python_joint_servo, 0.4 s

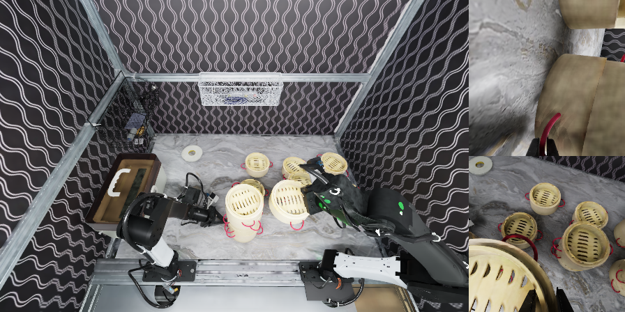R joints 61 60 90 -82 30 30, 180 -170 348, 69 21 -69, 31 -95 3, 18. L joints -8 95 26 -2 60 -22, 194 104 27, -6 -88 -48, -1 -48 88, 7. Camera -115 57 895, 62 0 -79, 0 -100 0
right.servo_j([1.060, 1.051, 1.575, -1.433, 0.532, 0.532])
right.gripper.move(0.018)
left.servo_j([-0.146, 1.651, 0.452, -0.032, 1.052, -0.379])
left.gripper.move(0.007)

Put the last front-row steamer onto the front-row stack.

right.servo_j([1.065, 1.247, 1.792, -1.305, 0.404, 0.361])
right.gripper.move(0.000)
left.gripper.move(0.005)
